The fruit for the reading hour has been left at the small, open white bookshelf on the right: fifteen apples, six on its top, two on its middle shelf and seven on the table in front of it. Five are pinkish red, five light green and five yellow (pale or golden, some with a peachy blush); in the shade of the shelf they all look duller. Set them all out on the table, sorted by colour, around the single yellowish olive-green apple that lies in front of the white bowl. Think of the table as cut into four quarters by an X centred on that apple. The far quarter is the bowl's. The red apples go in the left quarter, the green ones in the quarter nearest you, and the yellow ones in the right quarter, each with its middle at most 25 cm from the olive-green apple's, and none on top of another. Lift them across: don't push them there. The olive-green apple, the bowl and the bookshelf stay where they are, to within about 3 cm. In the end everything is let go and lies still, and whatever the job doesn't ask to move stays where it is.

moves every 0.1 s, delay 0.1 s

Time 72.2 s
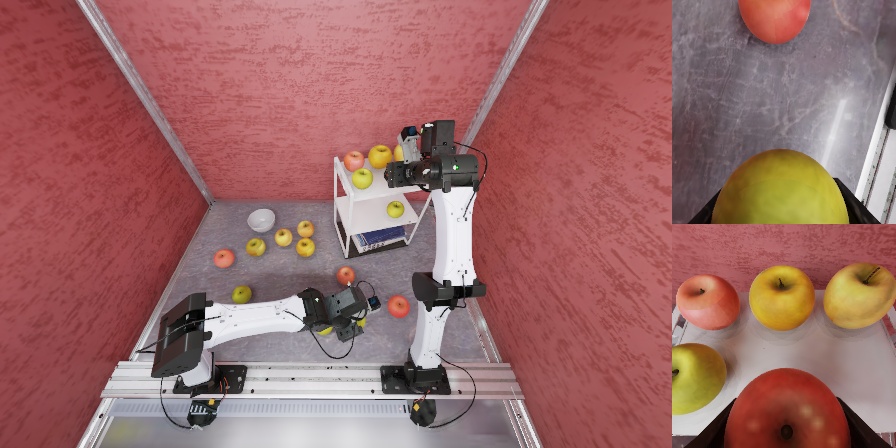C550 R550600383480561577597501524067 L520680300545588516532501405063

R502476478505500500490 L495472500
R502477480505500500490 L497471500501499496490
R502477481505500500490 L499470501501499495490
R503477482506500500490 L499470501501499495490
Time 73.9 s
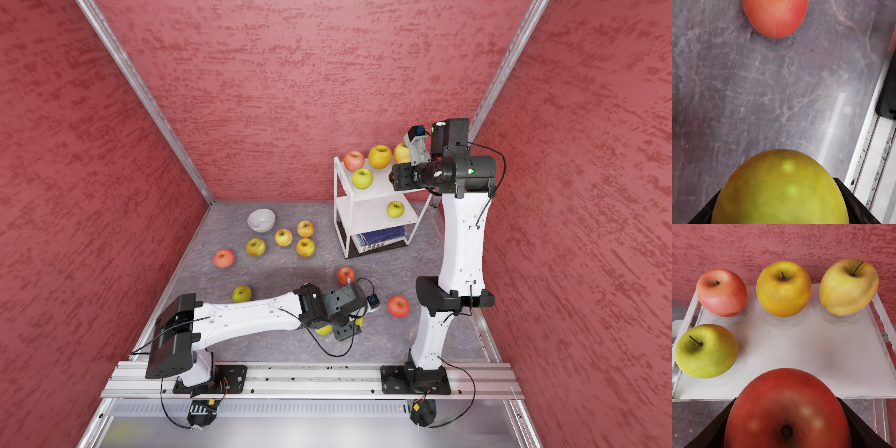C550 R551596375480562576597501525067 L518676299542589515532501405063

R500484494506500500490 L501479502502499495490
R500484495506500500490 L501479502501499495490
R500484495506500500490 L501479502501499495490
R500483495506500500490 L502479502501499495490
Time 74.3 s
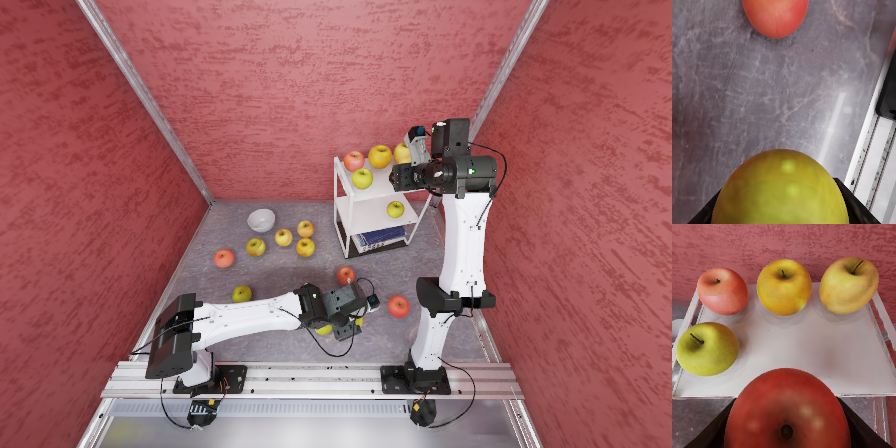C550 R551597375480562576597501525067 L518676299542590515532501405063

R500482495507500500490 L501479502502499495490
R500481495507500500490 L501479502502499495490
R500481495507500500490 L502479502502499495490
R500481495507500500490 L502479502501499495490
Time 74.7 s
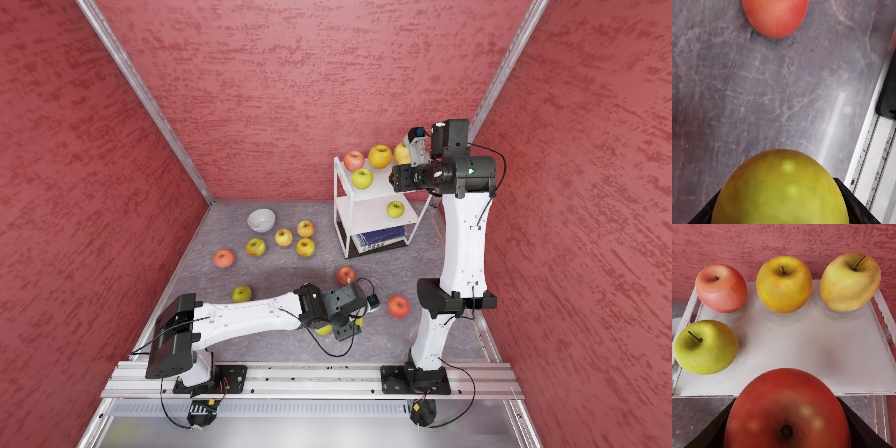C550 R551597375480563575597501525067 L518676299542590515532501405063

R500481495507500500490 L502479501501499495490
R500481495507500500490 L502479502501499495490
R500481495507500500490 L501479502502499495490
R500481495507500500490 L502479502502499495490
R500483496506500500490 L502479502502499495490
R500488498504500500490 L502479502501499495490
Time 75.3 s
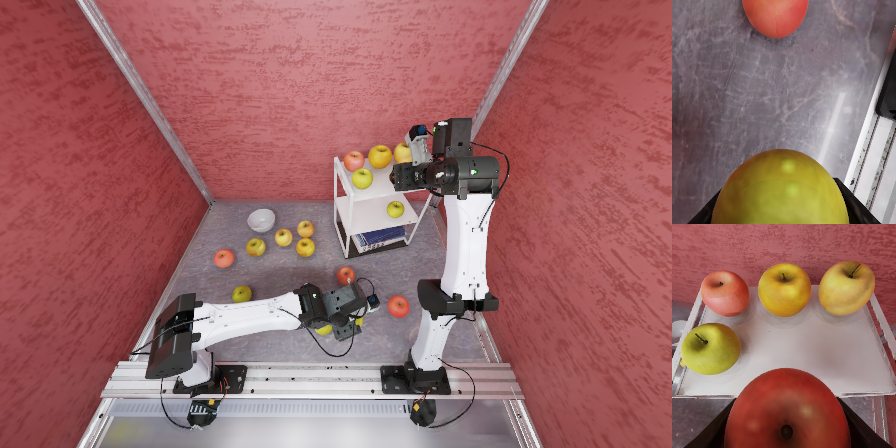C550 R551594374480560577597501525067 L518676299542590515532501405063

R500495500 L502479502501499494490
L502479501501499495490
R500505503 L502479502502499495490
R495512501 L494479505502496495490
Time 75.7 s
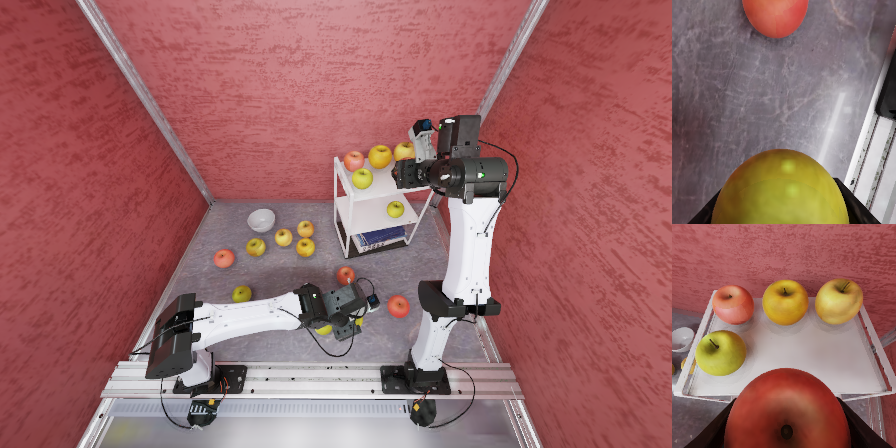C550 R551590372480556580597500525067 L518675299542590515532501405063

R490516498497499500490 L487479508501493495490
R484522493 L475480512501489495490
R478515489503498500490 L466482516501485496490
R475505490508498501490 L460485521501482497490
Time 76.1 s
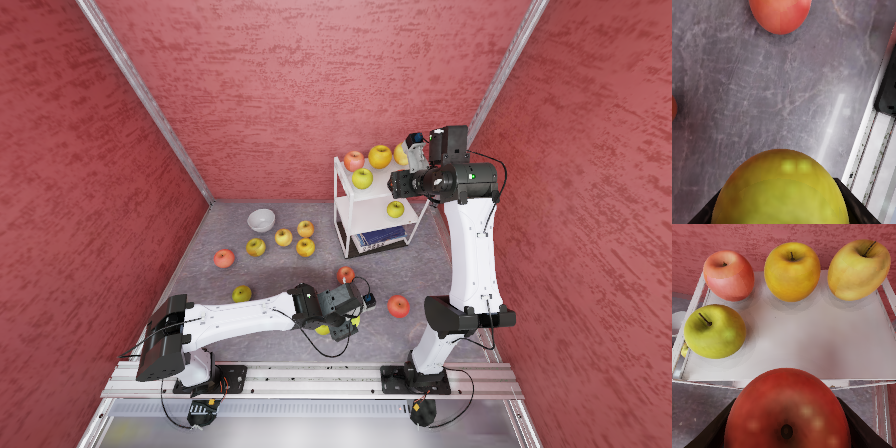C550 R548600369479564574596501527067 L514674299542589516535500406063

R475505494508499502490 L460486523502481497490
R476511495505500502490 L459488522502481498490
R476517495503501502490 L459489521502481498490
R477520494502501501490 L458491521501481498490
